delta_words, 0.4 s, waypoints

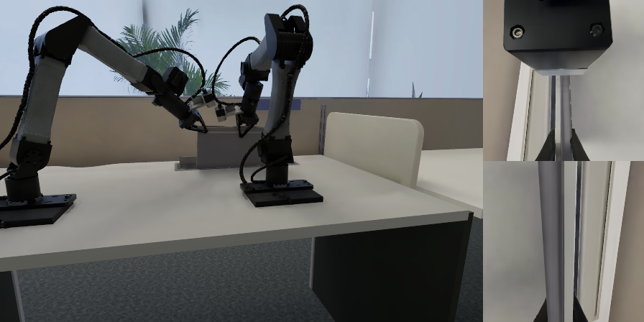R -1 114 1046, -24 91 33, -21 -38 90, 15. L -131 95 1009, 66 63 42, 21 39 -90, 13. Camera 252, 0 20 98, 100 0 0

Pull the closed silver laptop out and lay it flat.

R up 14 away 2 tipaway 4 cw 1 tipleft 1 close 15 L left 4 down 2 away 2 tipaway 3 tipleft 2 close 13
